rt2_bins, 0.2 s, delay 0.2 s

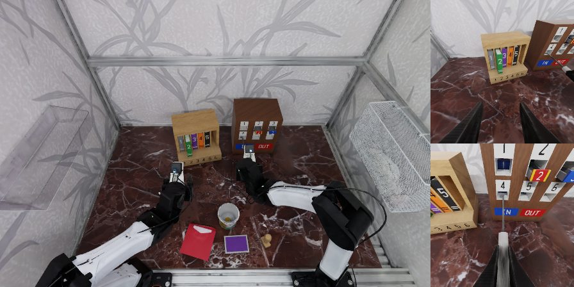R 421 -75 115, 89 0 -45, 2 -100 3, 16. L 318 178 172, 94 -8 -35, -8 -100 0, 57. Camera -119 59 889, 64 0 -77, -1 -100 0

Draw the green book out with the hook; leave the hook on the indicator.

0 116 115 140 127 129 127 254 128 128 128 128 128 128 100
